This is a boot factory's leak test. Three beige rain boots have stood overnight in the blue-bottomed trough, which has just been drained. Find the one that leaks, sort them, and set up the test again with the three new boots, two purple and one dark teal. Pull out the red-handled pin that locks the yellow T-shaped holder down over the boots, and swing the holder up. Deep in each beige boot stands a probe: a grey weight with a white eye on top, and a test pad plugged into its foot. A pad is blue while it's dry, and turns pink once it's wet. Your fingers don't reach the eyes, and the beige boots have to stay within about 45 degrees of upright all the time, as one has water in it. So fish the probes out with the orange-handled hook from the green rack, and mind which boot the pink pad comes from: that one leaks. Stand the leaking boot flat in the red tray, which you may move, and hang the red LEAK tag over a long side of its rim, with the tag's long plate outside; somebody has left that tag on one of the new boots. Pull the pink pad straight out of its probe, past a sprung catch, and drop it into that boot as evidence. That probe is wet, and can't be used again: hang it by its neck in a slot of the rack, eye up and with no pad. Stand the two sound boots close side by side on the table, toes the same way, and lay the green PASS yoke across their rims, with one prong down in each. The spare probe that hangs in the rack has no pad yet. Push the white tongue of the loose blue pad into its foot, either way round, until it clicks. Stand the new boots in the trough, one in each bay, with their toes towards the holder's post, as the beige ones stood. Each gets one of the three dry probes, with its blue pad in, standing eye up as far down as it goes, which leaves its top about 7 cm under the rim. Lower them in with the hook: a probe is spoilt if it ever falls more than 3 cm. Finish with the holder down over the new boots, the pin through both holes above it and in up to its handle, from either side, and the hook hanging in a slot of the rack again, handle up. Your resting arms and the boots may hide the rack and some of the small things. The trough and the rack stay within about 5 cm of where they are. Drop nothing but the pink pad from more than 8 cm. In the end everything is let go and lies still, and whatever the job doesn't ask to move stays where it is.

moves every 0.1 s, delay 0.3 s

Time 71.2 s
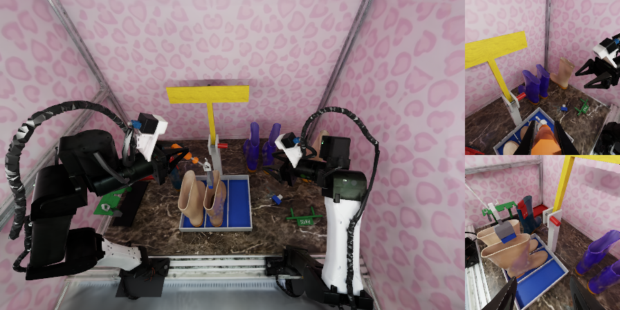C550 R523611340424532556560505580061 L466586329569522569572493431020

L497491498502499497490
L497492498502499497490
L497494499502499497490
L497495499
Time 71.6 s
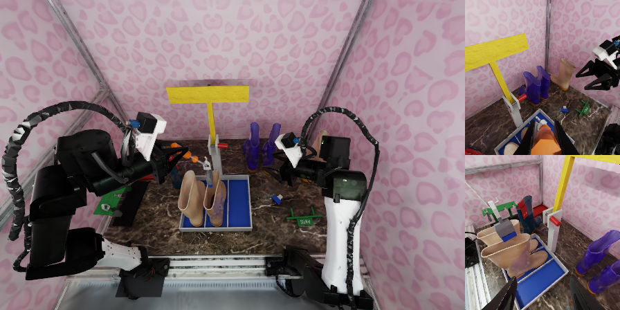C550 R523611340424532556560505580061 L466585329568521570572494431020

L498498499
hold
L503504501
L504505501
